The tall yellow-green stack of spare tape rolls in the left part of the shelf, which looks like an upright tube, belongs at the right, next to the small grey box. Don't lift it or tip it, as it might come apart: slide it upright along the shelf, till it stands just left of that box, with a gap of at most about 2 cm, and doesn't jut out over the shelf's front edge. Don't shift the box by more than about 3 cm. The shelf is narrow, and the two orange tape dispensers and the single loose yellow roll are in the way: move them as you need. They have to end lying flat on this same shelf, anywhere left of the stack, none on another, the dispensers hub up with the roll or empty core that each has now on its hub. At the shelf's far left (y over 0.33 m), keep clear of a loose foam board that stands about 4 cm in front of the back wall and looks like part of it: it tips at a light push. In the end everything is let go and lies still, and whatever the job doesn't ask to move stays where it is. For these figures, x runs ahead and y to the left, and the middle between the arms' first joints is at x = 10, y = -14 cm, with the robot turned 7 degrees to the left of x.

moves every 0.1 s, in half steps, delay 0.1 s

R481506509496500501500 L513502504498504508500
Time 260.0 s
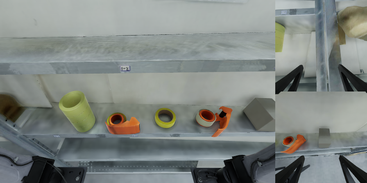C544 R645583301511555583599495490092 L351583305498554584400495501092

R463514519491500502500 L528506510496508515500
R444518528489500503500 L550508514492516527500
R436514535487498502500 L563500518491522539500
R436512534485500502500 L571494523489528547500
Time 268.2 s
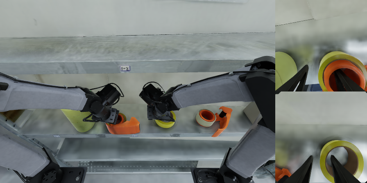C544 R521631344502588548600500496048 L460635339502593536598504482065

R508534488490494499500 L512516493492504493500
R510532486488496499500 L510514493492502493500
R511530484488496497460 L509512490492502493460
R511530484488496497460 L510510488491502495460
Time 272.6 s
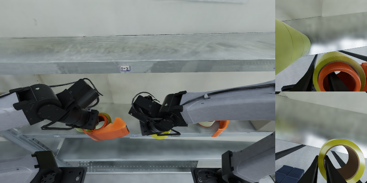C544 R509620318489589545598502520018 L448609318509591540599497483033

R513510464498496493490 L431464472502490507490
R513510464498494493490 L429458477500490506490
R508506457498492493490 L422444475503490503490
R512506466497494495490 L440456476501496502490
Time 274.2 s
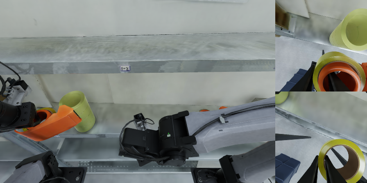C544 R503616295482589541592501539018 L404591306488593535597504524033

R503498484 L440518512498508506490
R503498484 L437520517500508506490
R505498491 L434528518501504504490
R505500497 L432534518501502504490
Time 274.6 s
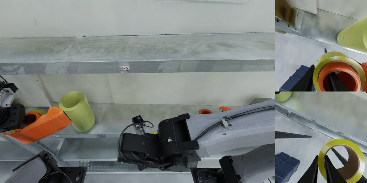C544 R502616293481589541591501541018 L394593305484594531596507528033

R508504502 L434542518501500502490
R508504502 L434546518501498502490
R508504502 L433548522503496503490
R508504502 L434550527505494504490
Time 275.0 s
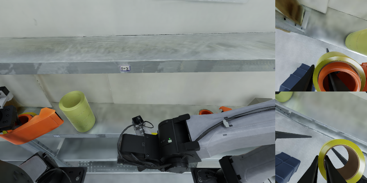C544 R502616293481589541592501540018 L384598306482594528594508534033

R506504502 L437554532505492504490
R506502502 L439556532507488504490
R504502501 L445558538507484504490
L448562541507478504490
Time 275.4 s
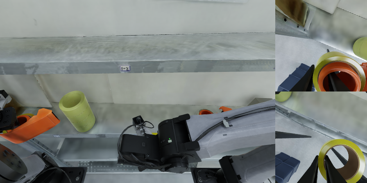C544 R503616293482589541592500540018 L376605310481594527592508538033

L457562548507476504490
L464562552508474502490
L471560556508472502490
L475558557506472500490
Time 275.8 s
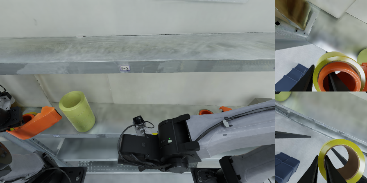C544 R503616293482589541592500540018 L372614318479594527588506547033

L479556558506472500490
L481554559507472498490
L483556558505472497490
L486556556505474497490
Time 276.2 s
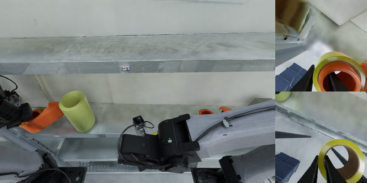C544 R503616293482589541592500540018 L372621327480595526583502556033

L486552550504476499490
L483542545504480499490
L482534532506484502490
L483528524505488504490
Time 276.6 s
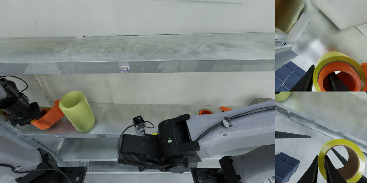C544 R503616293482589541592500540018 L372629333482596523578499563033

L482522518506492508490
L486526513504494507490
L488530505501496504490
L492534498
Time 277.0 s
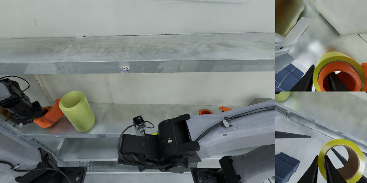C544 R503616293482589541592500540018 L371630336480595526576499565033

L496534493
L498532491
L499530489
L499528489
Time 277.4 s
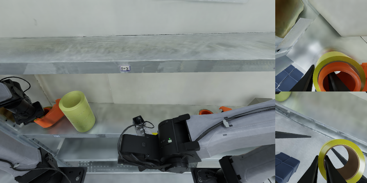C544 R503616293482589541592500540018 L370632337480594526576499565033

L499526489498498501519
L500524487498498501519
L500524487498498501517
L503526484
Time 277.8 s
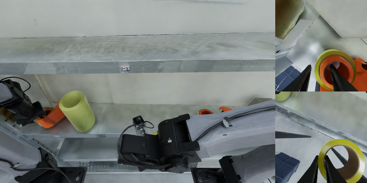C544 R503616293482589541592500540018 L370632337479594527576499565050

L503524482494498500500
L502518486
L501490488501498504500
L506466485504498507500
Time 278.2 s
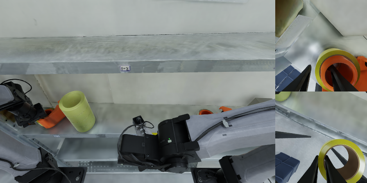C544 R503616293482589541592500540018 L370634336478594527576499565050

L512448481511500514500
L514436479516500517500
L514442481516500517500
L515454484513500514500
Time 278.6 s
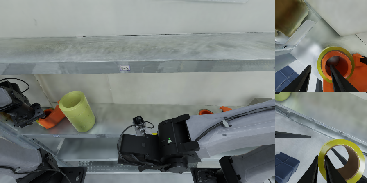C544 R503616293482589541592500540018 L371627334471590533575500566050

L515464484509500511500
L512468487508500509500
L510468488508500509500
L510472488508500507500
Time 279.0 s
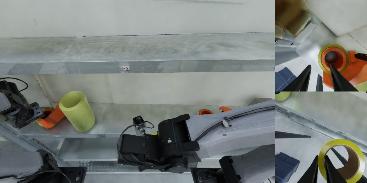C544 R503616293482589541592500540018 L372624333467587537575501566050

L512480489505500506500
L511478491505500506500
L511478491505500506500
L510478488505500506500
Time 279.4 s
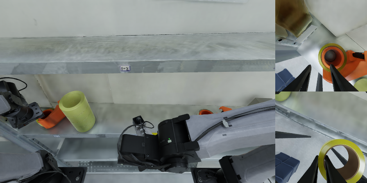C544 R503616293482589541592500540018 L373622332465585539575501566050

L510482488
L509486492
L509492492
L507492492
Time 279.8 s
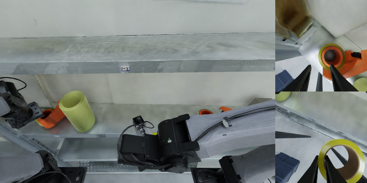C544 R503616293482589541592500540018 L374621332463584541575501566050

L507492492
L507492492
L507494492
L506496493
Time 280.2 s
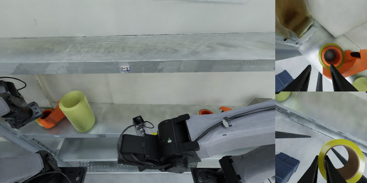C544 R503616293482589541592500540018 L374619331463583541575501566050

L504500495
hold
hold
hold
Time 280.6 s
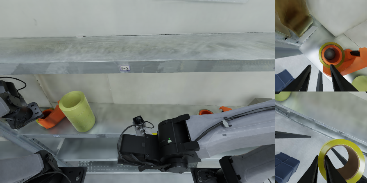C544 R503616293482589541592500540018 L375620330463584540575501566050

hold
L502496501502496494500
L504494501506490487500
L511492499509482476500
L518486501514476467500
L526484503516472459506
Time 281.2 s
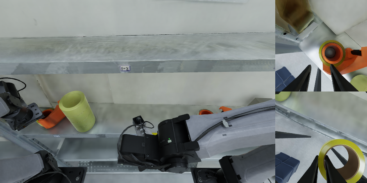C544 R503616293482589541592500540018 L377621328467587538570496571050

L533484508517470455506
L541488508518468453508
L546494505516468451505
L548494506516468451508
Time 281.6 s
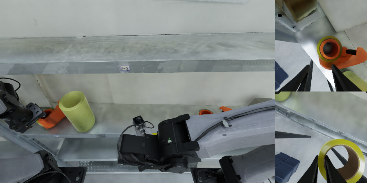C544 R503616293482589541592500540018 L382622327478590537556480581060

L548494508516468451506
L549492510517466449508
L552494509517466449505
L554496507515466448507
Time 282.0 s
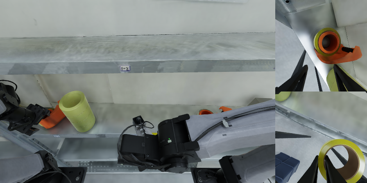C544 R503616293482589541592500540018 L389623327491592539536467587070

L555500505513466448505
L558508500512466445508
L561514497510466443506
L561514497510466443508
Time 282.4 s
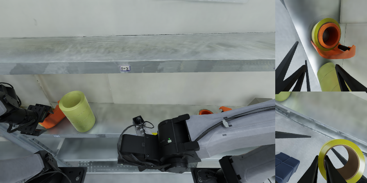C544 R503616293482589541592500540018 L396624327502590543513457589080

L558512500510466445505
L557510504510468445500
L554510507510468445500
L551508511512466445500
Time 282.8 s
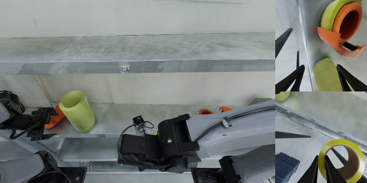C544 R503616293482589541592500540018 L404627325516588545487457589084

L546506515513466448500
L532498520515476463500
L527492522516478465500
L524490524515482469500
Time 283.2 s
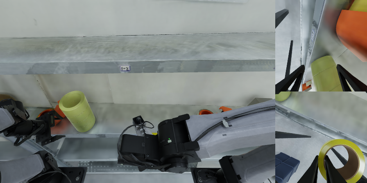C544 R503616293482589541592500540018 L410630325525584548467461586084

L525494520513482468500
L522492519512486472500
L522492519514488475500
L522490519514490475500
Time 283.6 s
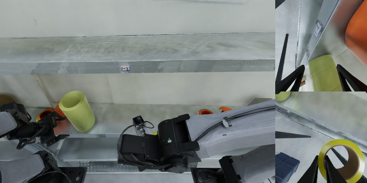C544 R503616293482589541592500540018 L413631325530580552455464582084

L522492517514490475500
L522490519513490477500
L516488517512494481500
L511486518512498487500
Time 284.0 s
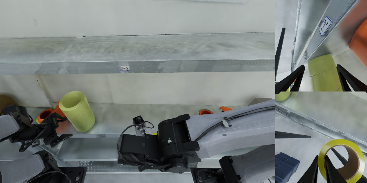C544 R503616293482589541592500540018 L415632325533577554447467578084

L508484517512500489500
L508486515511502491500
L509488513511502491500
L509488513510502493500
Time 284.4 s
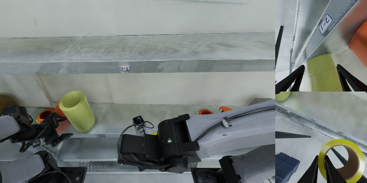C544 R503616293482589541592500540018 L415631326534576556446467578084

L507490510508502494500
L507494506504502495500
L503496503
hold
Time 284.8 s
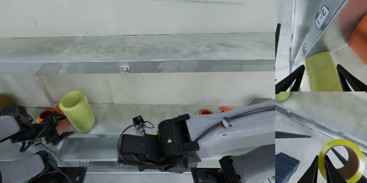C544 R503616293482589541592500540018 L416630328536573558446465577084

hold
hold
hold
hold
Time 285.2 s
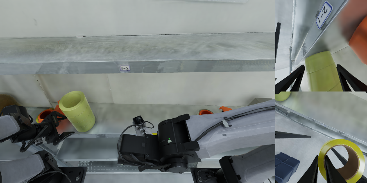C544 R503616293482589541592500540018 L417630328537573558446466577084

hold
L505500504
L510500507
L521498514
L529500521
L538502521501498504500
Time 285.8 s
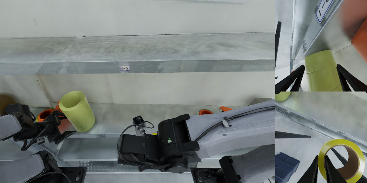C544 R503616293482589541592500540018 L421629329540572557448467579084

L539506522501498504500
L542506521499506504500
L543506519499512502500
L541508518499518504500
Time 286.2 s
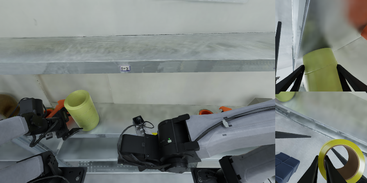C544 R503616293482589541592500540018 L428629333542572555453465581084

L541506518501522504500
L544502519501524504500
L548498522503526503500
L553494524505528504500
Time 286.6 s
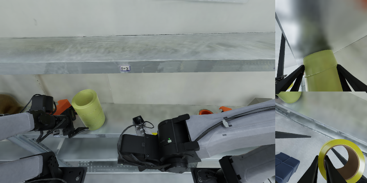C544 R503616293482589541592500540018 L435631334548573548464466587085

L557494525507530504500
L564492525508530502500
L566492523508530502500
L571490523510528501500
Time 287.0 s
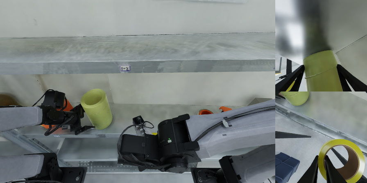C544 R503616293482589541592500540018 L445631336555573540478466592085

L574490519512524501500
L575490520512522501500
L574490519512520501500
L572488525512516501500
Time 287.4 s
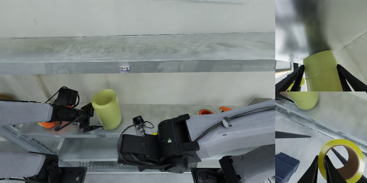C544 R503616293482589541592500540018 L457631337561572533493464593085

L571488527514516502500
L573488527515516500500
L575488528516514501500
L576488526516514501500
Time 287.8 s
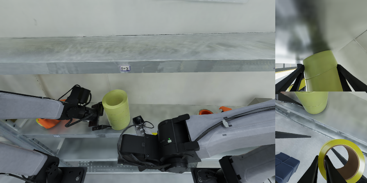C544 R503616293482589541592500540018 L468632337564572528503462592085

L578488527518512501500
L577486529521512500500
L577486529521510498500
L579486529523510498500
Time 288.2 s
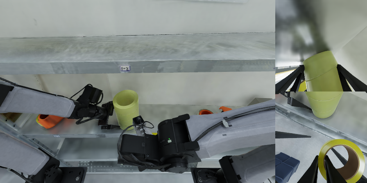C544 R503616293482589541592500540018 L479632338566571525512458590085

L581486530523510498500
L583482530524510497500
L585480531524510497500
L585478529524508497500
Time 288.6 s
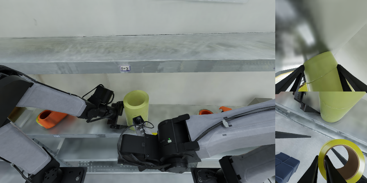C544 R503616293482589541592500540018 L490633338568570522519454587086

L581478530526506497500
L563478529524502497500
L554478528522500496500
L548478528522498496500
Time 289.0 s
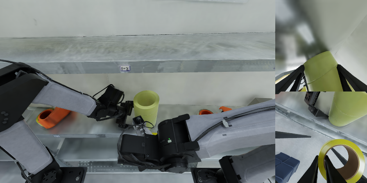C544 R503616293482589541592500540018 L499633338569569522524450583086

L550478529522500496500
L549478527522500496500
L540476526520498495500
L536478525518498495500
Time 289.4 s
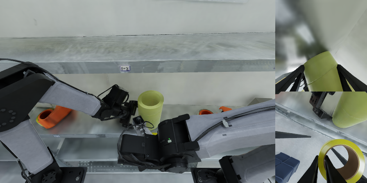C544 R503616293482589541592500540018 L503633339569569523525448581086

L536476525518498495500
L538476526519498493500
L541476524519498493500
L537476523519498493500
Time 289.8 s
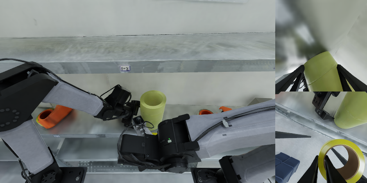C544 R503616293482589541592500540018 L505633339569569524526446580086

L533476524518498495500
L526476524516498494500
L524476524516498494500
L522478523514498494500
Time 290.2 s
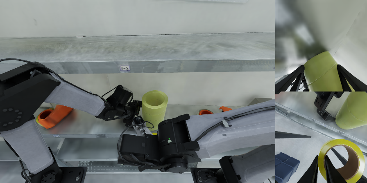C544 R503616293482589541592500540018 L507633339569568524526445580086

L522478523514498494500
L521478523514498494500
L515480519512498493500
L510482515510498495500
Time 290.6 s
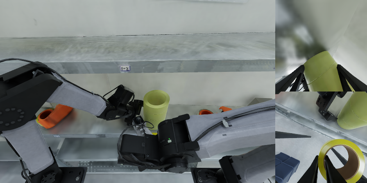C544 R503616293482589541592500540018 L509632341569567527526443578086

L507484512507498496500
L504488507
L503492503
L502496501
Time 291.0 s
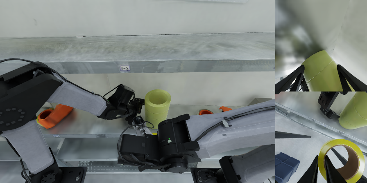C544 R503616293482589541592500540018 L510630342570565530524440576086

hold
hold
hold
L485498502500500500506
L471496506498500499506
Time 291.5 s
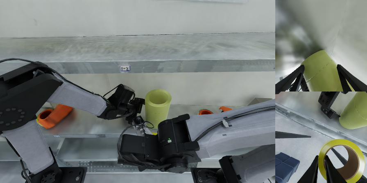C544 R503616293482589541592500540018 L510630343570565530524439576087

L447492510
L428492510
L411490499495504503500
L407500477491508508500
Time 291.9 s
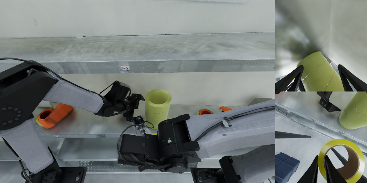C544 R503616293482589541592500540018 L504625349571561535519435573091

L404510458486510511500
L404518445480510511500
R487504515500494500490 L401524438478510512500
R473508528500488500490 L402528436476508512500
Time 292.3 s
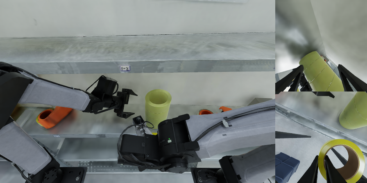C544 R503616293483589541592499540018 L492620350572559537518432571091

R457510542498482499490 L405528433476508512500
R442510548498478501490 L406528429474508511500
R432506547496474505490 L409528428474508511500
R429506544496472507490 L410528424472508509500
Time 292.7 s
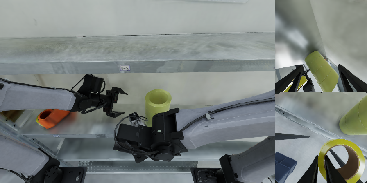C544 R499619301484590541589496545018 L480616349570560538519432571091

R429508544496470507490 L411530420472508509500
R429508544496470507490 L414532417471508506500
R430506546498470508490 L417532413471508506500
R432506549498468508490 L421532413472508504500
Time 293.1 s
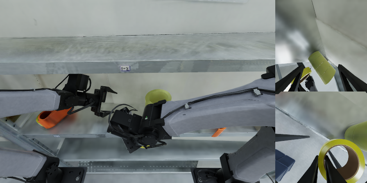C544 R492621309481590538584495553018 L467613348569561540518432571091

R434506554497468510490 L424530409470508502500
R438508557497468510490 L427528408471506500500
R442508558497470510490 L432528405471506498500
R443508559497468510490 L436522404472506496500
